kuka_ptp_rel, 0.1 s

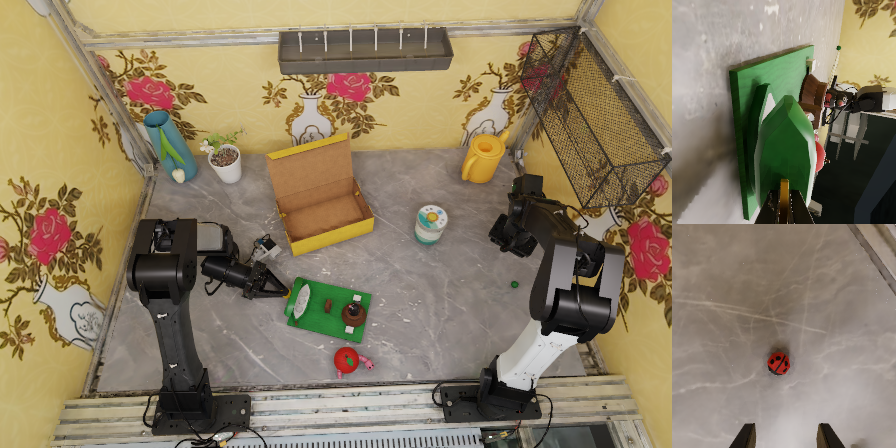R joints -16 102 67 -39 7 23, 357 -428 62, 23 -20 -95, -64 -77 1, 33. L joints -2 125 66 -66 65 38, 262 143 44, -27 -90 -34, -10 -33 94, 4. Camera -122 11 919, 55 0 -84, -3 -100 -2

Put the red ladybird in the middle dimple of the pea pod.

R: PTP_REL {A1 0.01, A2 -0.02, A3 -0.07, A4 0.09, A5 -0.01, A6 0.08}
R: GRIP(31.9)
L: GRIP(0.0)
